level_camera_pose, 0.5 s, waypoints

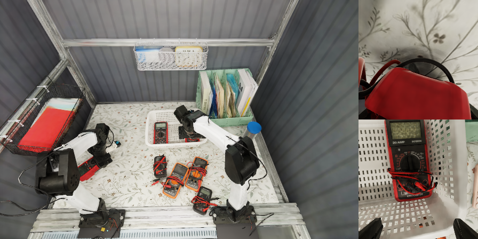R 73 738 489, 15 92 36, 99 -14 -5, 87. L -440 826 382, -35 94 -4, 68 22 -70, 81. Camera 873, 0 78 63, 100 0 0
R518684372515592536599486495087 L390706346465594496568522430081

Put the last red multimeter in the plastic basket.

R520679347507596528598498482087 L399702353462592488583527451040
